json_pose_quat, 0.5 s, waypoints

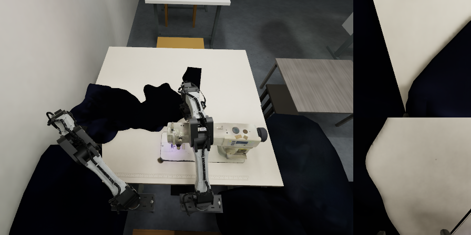R 467 -98 58, 1 2 -100, -91 -41 -2, 47. L 319 498 16, -2 -2 -100, 99 -16 -2, 9. Camera -83 -32 953, 52 0 -85, 2 -100 2
{"right": {"position": [0.467, -0.098, 0.058], "rotation": [0.013, -0.839, 0.544, 0.001], "gripper": 0.047}, "left": {"position": [0.319, 0.498, 0.016], "rotation": [0.000, 0.761, 0.648, -0.012], "gripper": 0.009}}

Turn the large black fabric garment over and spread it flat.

{"right": {"position": [0.475, -0.081, 0.062], "rotation": [0.034, -0.852, 0.522, -0.017]}, "left": {"position": [0.298, 0.510, 0.017], "rotation": [-0.004, 0.765, 0.643, -0.006], "gripper": 0.000}}
